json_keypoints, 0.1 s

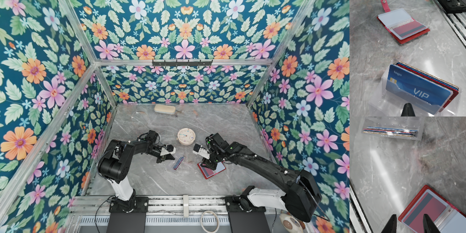R 185 -97 120, 7 44 -89, 89 -44 -14, 32. L 231 77 69, -17 -85 -50, -98 17 5, 0. Camera -110 62 911, 62 0 -78, 0 -100 0
{"right": {"points": [175.9, -150.2, 226.8, 162.0, -85.7, 123.3, 207.8, -108.5, 115.8]}, "left": {"points": [251.3, 179.1, 128.9, 221.0, 78.6, 69.8, 240.7, 75.3, 68.8]}}

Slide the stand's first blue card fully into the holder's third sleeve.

{"right": {"points": [182.0, -131.2, 228.2, 156.9, -68.6, 125.5, 208.4, -77.7, 120.8]}, "left": {"points": [249.9, 177.3, 130.3, 221.9, 77.7, 68.8, 241.7, 74.4, 68.3]}}
